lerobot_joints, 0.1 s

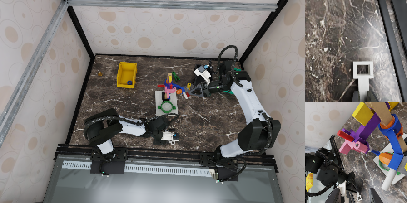R joints 8 88 82 -69 -60 -26, 281 -121 270, 1 87 -48, 66 -37 -65, 36. L joints -66 94 35 -2 20 30, 93 -20 15, -11 -56 -82, -99 16 2, 11. Camera -156 48 978, 46 3 -89, 5 -100 0
{"right_j1.pos": 8.4, "right_j2.pos": 88.3, "right_j3.pos": 81.6, "right_j4.pos": -69.0, "right_j5.pos": -59.6, "right_j6.pos": -25.8, "right_grip.pos": 38, "left_j1.pos": -65.6, "left_j2.pos": 94.3, "left_j3.pos": 35.5, "left_j4.pos": -1.9, "left_j5.pos": 19.8, "left_j6.pos": 29.5, "left_grip.pos": 12}

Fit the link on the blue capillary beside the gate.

{"right_j1.pos": 8.4, "right_j2.pos": 88.3, "right_j3.pos": 81.6, "right_j4.pos": -69.0, "right_j5.pos": -59.6, "right_j6.pos": -25.8, "right_grip.pos": 39, "left_j1.pos": -62.9, "left_j2.pos": 84.2, "left_j3.pos": 43.2, "left_j4.pos": -24.5, "left_j5.pos": 20.6, "left_j6.pos": 32.5, "left_grip.pos": 0}
